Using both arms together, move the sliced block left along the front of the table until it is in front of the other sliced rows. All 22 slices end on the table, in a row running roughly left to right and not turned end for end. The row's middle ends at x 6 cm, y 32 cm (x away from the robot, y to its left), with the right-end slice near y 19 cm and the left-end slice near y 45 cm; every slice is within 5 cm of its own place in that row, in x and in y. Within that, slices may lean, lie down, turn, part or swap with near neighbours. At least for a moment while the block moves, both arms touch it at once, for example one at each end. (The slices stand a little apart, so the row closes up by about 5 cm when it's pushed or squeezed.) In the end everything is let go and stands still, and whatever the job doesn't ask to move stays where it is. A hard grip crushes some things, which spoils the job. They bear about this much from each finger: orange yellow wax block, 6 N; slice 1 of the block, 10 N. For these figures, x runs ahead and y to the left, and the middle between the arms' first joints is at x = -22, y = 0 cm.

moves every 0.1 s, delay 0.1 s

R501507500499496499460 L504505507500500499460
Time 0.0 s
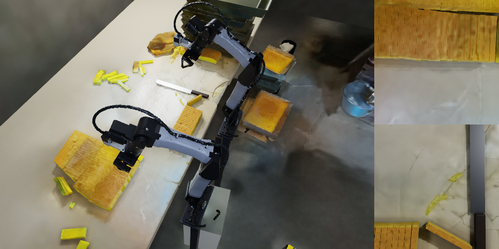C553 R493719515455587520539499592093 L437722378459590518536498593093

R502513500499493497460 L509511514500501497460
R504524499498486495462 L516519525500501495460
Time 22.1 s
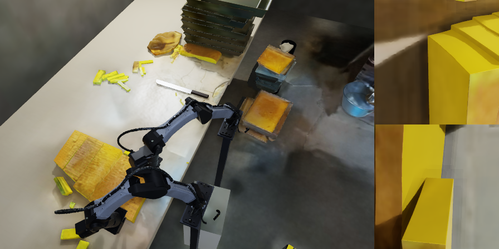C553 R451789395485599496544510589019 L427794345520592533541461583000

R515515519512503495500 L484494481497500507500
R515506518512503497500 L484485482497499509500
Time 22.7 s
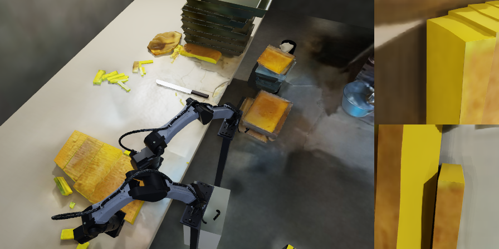C553 R452787396481598501544507590022 L427790343519591538539458582000

R512443521499505511540 L482431487493498520540
R512448525500505510540 L484432487492498519540
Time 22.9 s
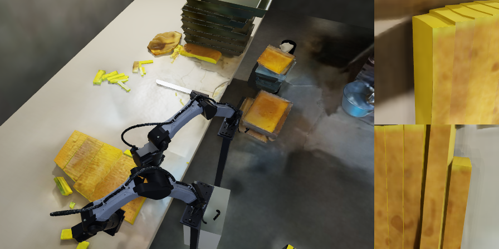C553 R452777395473596496543516589051 L426782342513592537541461582027

R514461529503506506532 L487437488492498517540
R516490530508505500521 L488457489493498513540
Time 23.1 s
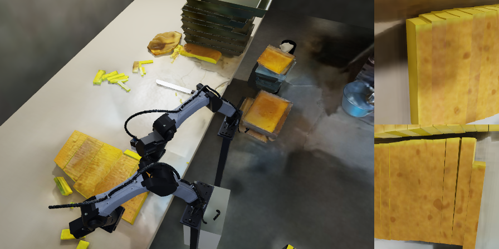C553 R451764394463592489541527587079 L425772342507593536542465583057

R516510528511505495506 L489473489494499510527
R516523527512505492500 L489485488494499509511
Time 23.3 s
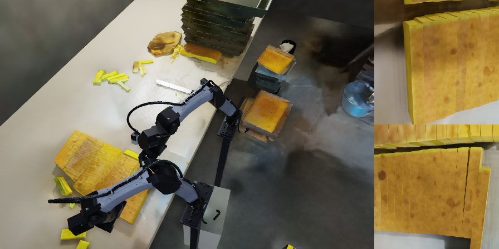C553 R451758395458590487540531586092 L425767342504593536543466584086

R517526526512504491500 L488488487494499509500
R517526526512504491500 L486488486494499510500
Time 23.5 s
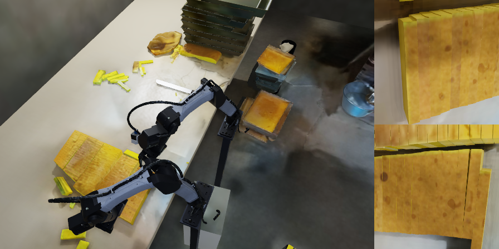C553 R451758395458590487541532586092 L426766343505593536543465583093

R517524526512504491500 L486488486493499510500
R515518523511504492500 L486489488494499509500
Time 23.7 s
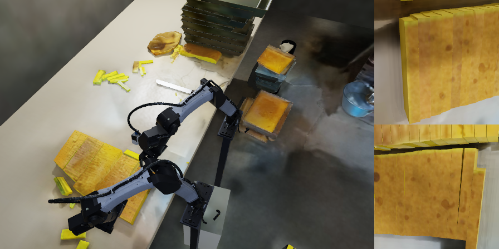C553 R452760396459591489542529586092 L426766342504593536543466584093

R512512519508503493500 L488491491494500508500
R510509514506502495500 L492495493496500505500
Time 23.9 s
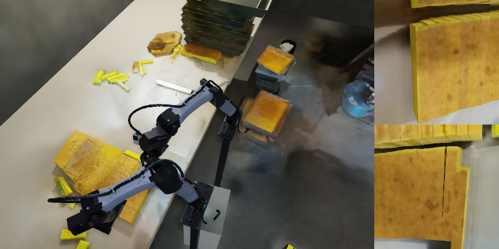C553 R453762399461592493544525586092 L424764341499594534544470585093

R507507510504501496500 L497500495497500502500
R505504506503500497500 L499502497
